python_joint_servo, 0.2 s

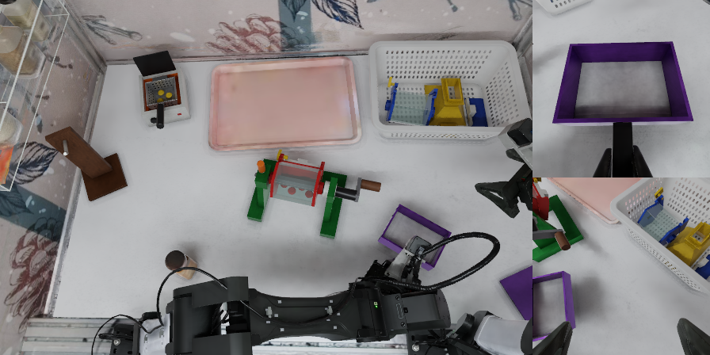R joints -32 82 69 -64 -44 -72, 299 -358 207, 50 50 -71, 70 -71 -1, 94. L joints -84 122 86 -22 -35 -41, 147 -189 83, 61 -37 -70, -54 -84 -2, 16. Camera -11 7 905, 40 8 -91, 2 -100 -8
right.servo_j([-0.563, 1.436, 1.208, -1.122, -0.762, -1.264])
right.gripper.move(0.094)
left.servo_j([-1.458, 2.130, 1.498, -0.381, -0.616, -0.709])
left.gripper.move(0.016)

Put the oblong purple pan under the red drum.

left.servo_j([-1.464, 1.945, 1.465, -0.471, -0.691, -0.734])
left.gripper.move(0.000)
